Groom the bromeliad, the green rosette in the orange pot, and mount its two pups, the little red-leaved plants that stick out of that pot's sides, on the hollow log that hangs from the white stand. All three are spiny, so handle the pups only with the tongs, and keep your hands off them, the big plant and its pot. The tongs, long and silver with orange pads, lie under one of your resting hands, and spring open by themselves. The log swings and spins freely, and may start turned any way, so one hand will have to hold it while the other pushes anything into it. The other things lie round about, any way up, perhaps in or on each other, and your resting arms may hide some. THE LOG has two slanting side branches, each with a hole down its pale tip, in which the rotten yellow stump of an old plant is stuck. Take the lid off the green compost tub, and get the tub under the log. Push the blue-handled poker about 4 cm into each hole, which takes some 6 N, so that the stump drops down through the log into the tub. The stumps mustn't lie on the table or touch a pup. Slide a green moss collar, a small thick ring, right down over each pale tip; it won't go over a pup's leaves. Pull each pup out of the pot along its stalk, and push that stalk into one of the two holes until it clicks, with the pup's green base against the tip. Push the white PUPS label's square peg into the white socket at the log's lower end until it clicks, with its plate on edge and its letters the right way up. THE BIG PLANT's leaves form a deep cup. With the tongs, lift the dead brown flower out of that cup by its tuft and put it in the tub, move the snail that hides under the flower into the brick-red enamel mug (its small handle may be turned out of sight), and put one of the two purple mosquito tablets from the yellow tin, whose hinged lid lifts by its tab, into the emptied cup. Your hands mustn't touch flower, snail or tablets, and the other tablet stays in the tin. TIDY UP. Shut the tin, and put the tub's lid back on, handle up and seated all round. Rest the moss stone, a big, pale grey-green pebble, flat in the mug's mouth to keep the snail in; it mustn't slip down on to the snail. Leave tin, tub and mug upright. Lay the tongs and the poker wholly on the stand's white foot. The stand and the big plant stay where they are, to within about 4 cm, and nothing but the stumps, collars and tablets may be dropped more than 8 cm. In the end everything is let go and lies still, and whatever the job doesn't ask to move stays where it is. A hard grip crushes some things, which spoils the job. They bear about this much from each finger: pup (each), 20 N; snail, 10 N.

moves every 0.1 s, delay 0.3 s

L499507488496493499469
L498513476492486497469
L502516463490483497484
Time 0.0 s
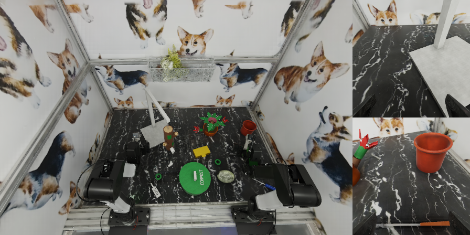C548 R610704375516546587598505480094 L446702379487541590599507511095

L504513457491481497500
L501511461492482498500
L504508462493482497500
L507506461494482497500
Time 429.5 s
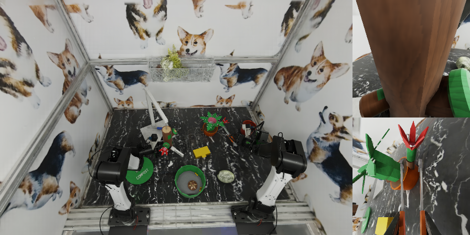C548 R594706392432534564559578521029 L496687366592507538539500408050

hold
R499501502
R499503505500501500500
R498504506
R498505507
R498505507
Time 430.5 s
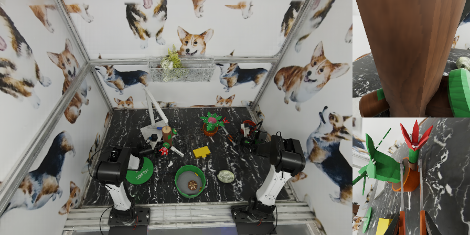C548 R592706393430533563557579523029 L496687366592507538539500408050

R504506502
R503506502
R503505502
R503504502
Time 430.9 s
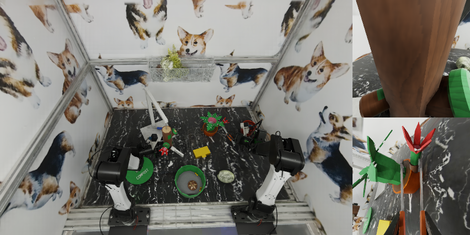C548 R592705394430532563557579523029 L496687366592507538539500408050

R502503501
R501502501
hold
hold
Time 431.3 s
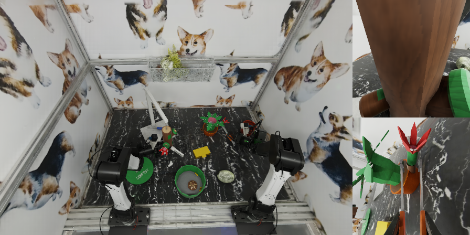C548 R592706395431534564558578522029 L496687366592507538539500408050

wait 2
R499499501
R498498503
R497498505
R497498507
R498500507
R498500508
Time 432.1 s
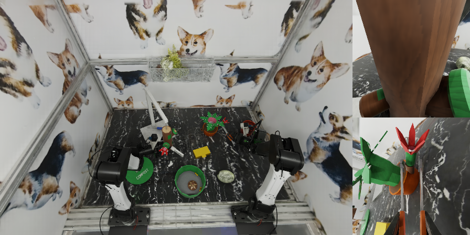C548 R592706395432534565559578521029 L496687366592507538539500408050

R498500508
R497500508
R498500506
R499501504
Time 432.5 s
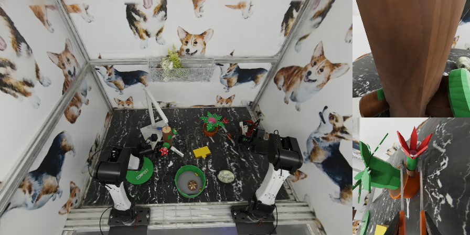C548 R591706398431534564559578522029 L496687366592507538539500408050

hold
hold
hold
hold
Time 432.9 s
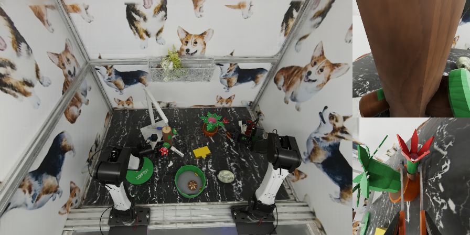C548 R590706399431534564559578521029 L496687366592507538539500408050

R501500500500500500492
R501500500500500500492
R500500500500500500485
R500500500500500500485
R500500500500500500485
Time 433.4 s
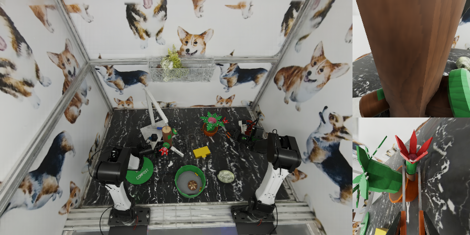C548 R591706400432534565559578521025 L496687366592507538539500408050

R500500500500500500492
R500500500500500500492
R500500500500500500492
hold
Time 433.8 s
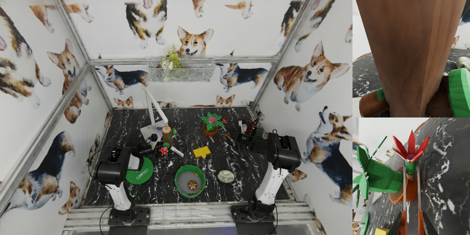C548 R591706400432534565559578521024 L496687366592507538539500408050

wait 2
R502498499499499500490
R504497498
R507495499
R509493499
R511491500
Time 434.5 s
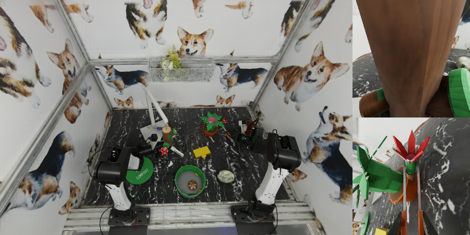C548 R591706400431534564559578521024 L496687366592507538539500408050

R513489501
R515487502
R516487502502501499490
R513489501
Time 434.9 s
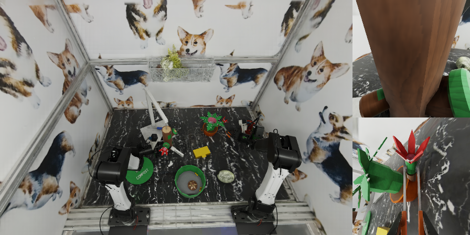C548 R591705400430535563558579521024 L496687366592507538539500408050

R510491500
R507492500
R507492500
R507492500
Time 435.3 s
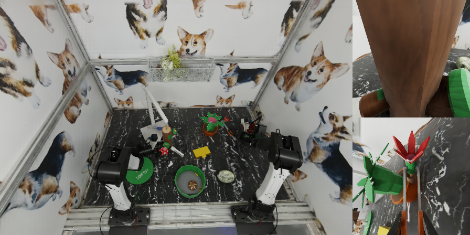C548 R594704401430534563557579521024 L496687366592507538539500408050

R507493499
R506493500
R504494500
R501497500
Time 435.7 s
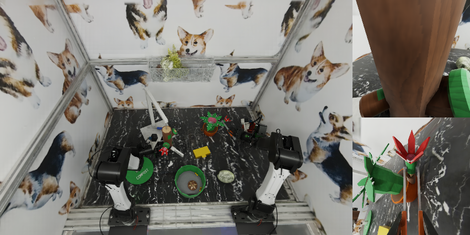C548 R594703401430534563558579522024 L496687366592507538539500408050

R497499500
R496499499
R496499500
R497499500
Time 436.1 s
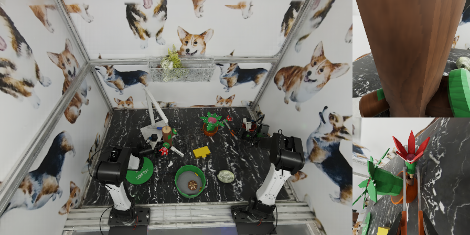C548 R597702401432534565559578521024 L496687366592507538539500408050

R498499500
R498499500
R498499500
R498499500
R498499500
R501497499499499501490 L501503495499506500490
R505495498497499501490 L502506490498513500490
R507488496495499502490 L501506492498516500490
R508482493494499502490 L500506495499518501490
R513473488494501501490 L499503498500515501490
R517469484494503501490 L499501501500513501490
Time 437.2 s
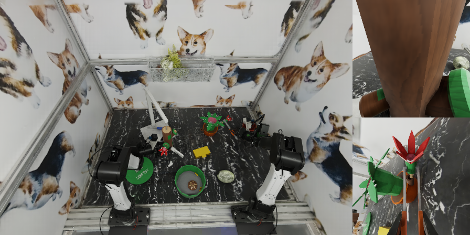C548 R597701402432535564559578520024 L496687365594507534534498406050

R514477484494503501490 L499501501500509500490
R512479484493505501490 L500501501500505500490
R509481483491507502490
R501479478488510501490
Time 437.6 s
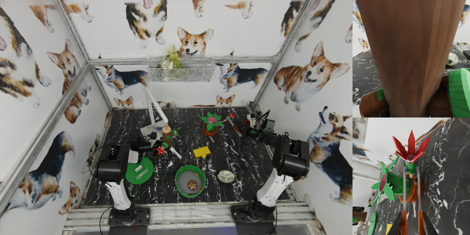C548 R601691400433537565560578518024 L496687366598507521521500402050

R494475476487513501490
R493487480488511501490
R485496479487511502490
R480505478484511502490
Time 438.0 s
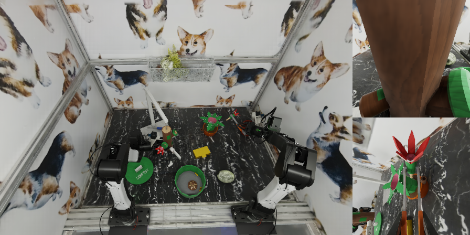C548 R602680395437539567561578512024 L496687365598507518518500402050

R477505476484511502490
R476497476486511501490
R476496476487512501490
R478501477486512501490
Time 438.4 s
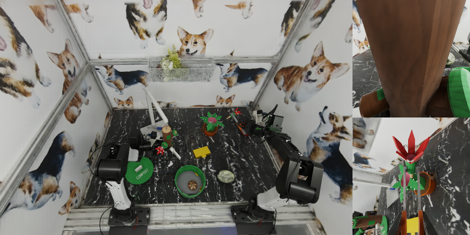C548 R596671389443543570563578503024 L496687365598507517518500402050

R478503477486513500490
R479502479486514500490
R481500480487514499490
R482497481488514499490
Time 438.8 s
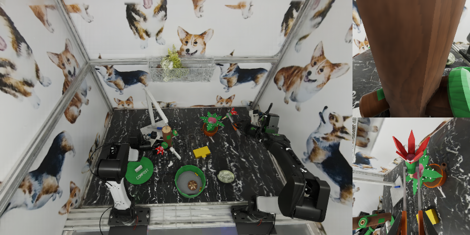C548 R586663382447547571563577496024 L496687366598507517517500402050

R483492482489515498490
R484488485491515498490
R483486485492515498490
R484486486493516498490
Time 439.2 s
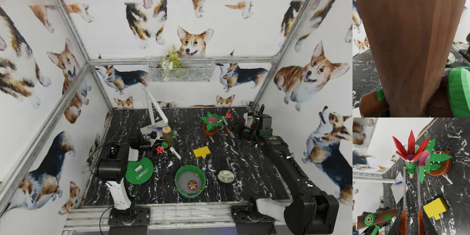C548 R575660374452554569564576486024 L496687366598507517517500402050

R485488486493516497490
R484488488493516497490
R483489489494516498490
R481491491494515498490
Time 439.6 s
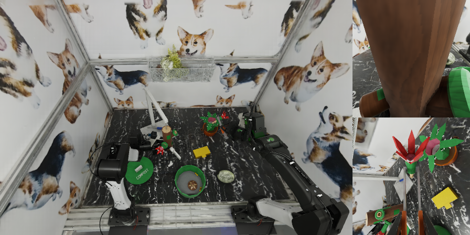C548 R565652367456557569563574479024 L496687366598507517517500402050

R478497494494514497490
R476501496493513496490
R474501496494512496490
R485503500496511497490
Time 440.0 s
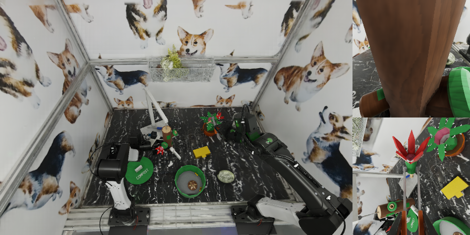C548 R554644361459558570562574474024 L496687366598507517517500402050

R483505500497510497490
R479507500497509496490
R467505498497507496490
R474506501498507497490
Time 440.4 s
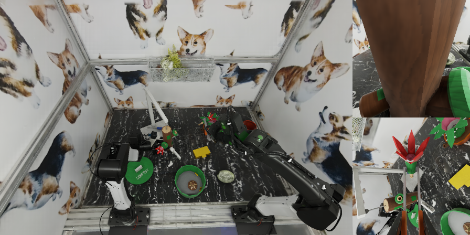C548 R543641357461561569561573470024 L496687366598507517517500402050

R476508501498508496490
R476508501498508496490
R471507500498507496490
R478510502498507495490
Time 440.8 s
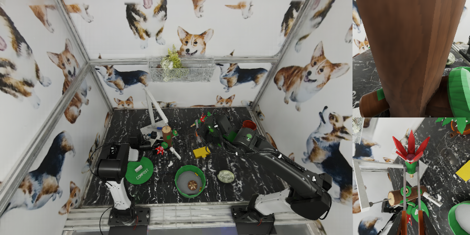C548 R532640353461562568561573468024 L496687366598507517517500402050

R485513504499508495490
R489513505499507495490
R489512505500506495490
R489511505500506496490
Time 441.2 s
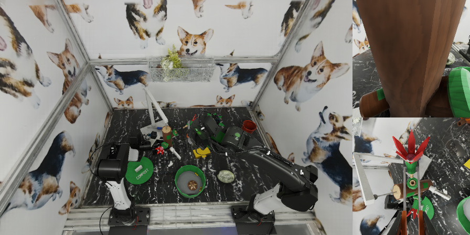C548 R522639351461564567561572466024 L496687366598507517517500402050

R491512505500506496490
R493514506500505495490
R495516507501505495490
R495517507501505495490
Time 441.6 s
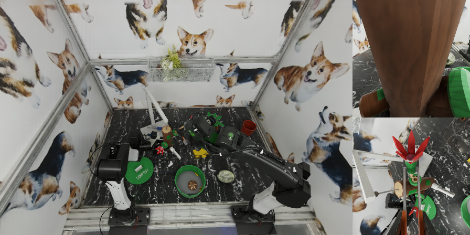C548 R517639350462564566560572465024 L496687366598507517517500402050

R494518507501505495490
R495518507501505495490
R496517509501505495490
R498515509501505495490
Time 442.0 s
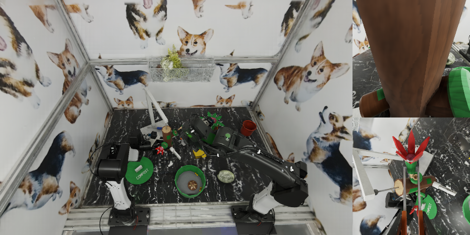C548 R516640349462564566560572465024 L496687366598507517517500402050

R499514509501505496490
R499514509501505496490
R499513509501505496490
R499513507501504496490
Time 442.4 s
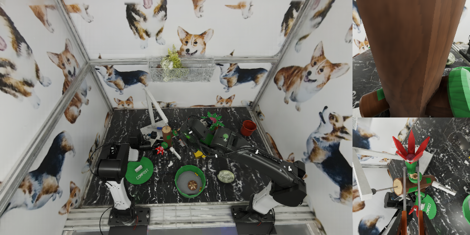C548 R515641349462565566561571465024 L496687366598507517517500402050

R499509505501502497490
R501504502
hold
hold
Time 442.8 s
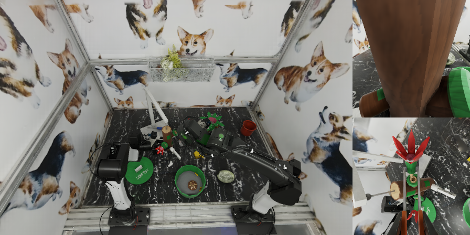C548 R514644351466565568561570463024 L496687366598507517517500402050

hold
hold
hold
hold
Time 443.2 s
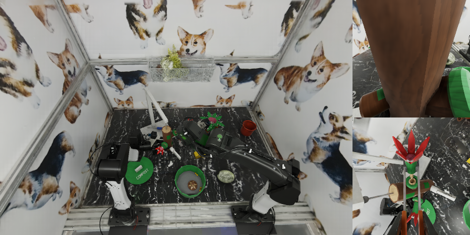C548 R514644351468565569562570463024 L496687366598507517517500402050

R498500498
R496501496500500501490
R495502496
R494504497
R495504499
R494506500
R496506501
